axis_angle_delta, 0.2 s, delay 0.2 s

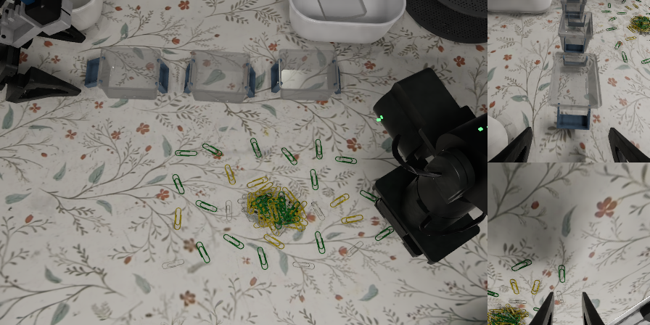R 172 -217 46, -1 0 -100, -85 -53 1, 27. L 389 187 44, 1 -82 -58, -100 -2 1, 76. Camera 3 3 704, 36 -5 -93, -1 -100 5

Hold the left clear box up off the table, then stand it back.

right gripper: 2.6
left position: -0.1 -3.1 -2.1; rotation: 0.82 0.15 -0.55 0.4; gripper: 7.5
